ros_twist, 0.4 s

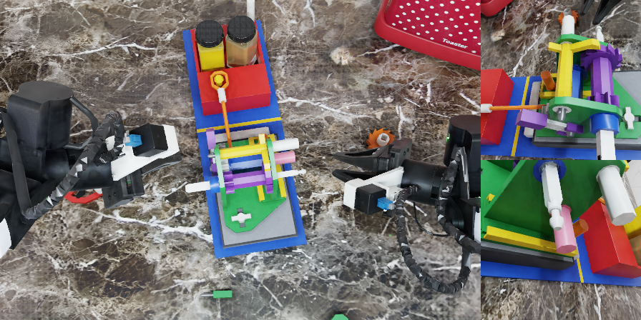R 285 -150 85, 36 86 -37, 75 -3 66, 24. L 264 95 170, 27 -81 -51, -96 -21 -18, 0. Camera 1 -2 853, 36 1 -93, 0 -100 -1

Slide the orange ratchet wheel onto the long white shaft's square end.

right_twist: {linear: {x: -0.005, y: -0.129, z: -0.029}, angular: {x: -0.15, y: 0.86, z: -0.74}}
right_gripper: {position: 0.025}
left_twist: {linear: {x: -0.064, y: 0.048, z: -0.121}, angular: {x: -0.18, y: -0.35, z: -0.02}}
left_gripper: {position: 0.000}
